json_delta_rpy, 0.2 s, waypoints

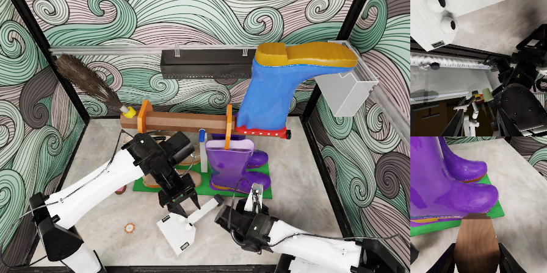R 215 -211 116, 79 -26 -55, -30 -95 2, 49. L 138 -8 249, -34 -46 -82, 45 -85 29, 40. Camera -127 -56 888, 64 1 -77, 0 -100 -1

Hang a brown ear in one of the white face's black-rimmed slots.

{"right": {"position": {"x": -13.0, "y": 26.9, "z": 20.4}, "rotation": {"roll": -1.4, "pitch": -4.2, "yaw": 7.0}, "grip": 0.47}, "left": {"position": {"x": -6.5, "y": 0.8, "z": 5.8}, "rotation": {"roll": 0.1, "pitch": 2.5, "yaw": 0.5}, "grip": 0.41}}
